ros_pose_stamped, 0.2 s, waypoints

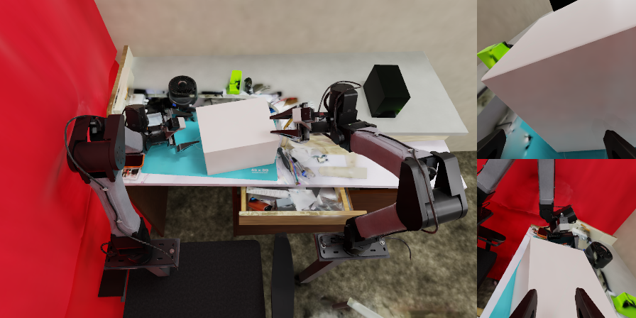R 282 -80 232, 6 99 -11, 90 0 43, 37. L 384 170 84, 30 -93 -20, -89 -21 -40, 92. Camera -191 45 861, 50 -3 -86, -4 -100 1
right_pose: {position: {x: 0.2818, y: -0.0802, z: 0.2318}, orientation: {x: -0.413, y: -0.619, z: -0.576, w: 0.339}}
right_gripper: {position: 0.0366}
left_pose: {position: {x: 0.3840, y: 0.1705, z: 0.0842}, orientation: {x: 0.519, y: -0.575, z: 0.577, w: 0.257}}
left_gripper: {position: 0.0920}

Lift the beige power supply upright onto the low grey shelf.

right_pose: {position: {x: 0.2704, y: -0.1212, z: 0.2059}, orientation: {x: -0.431, y: -0.618, z: -0.567, w: 0.331}}
right_gripper: {position: 0.0372}
left_pose: {position: {x: 0.3809, y: 0.1729, z: 0.0860}, orientation: {x: 0.523, y: -0.627, z: 0.531, w: 0.227}}
left_gripper: {position: 0.0914}
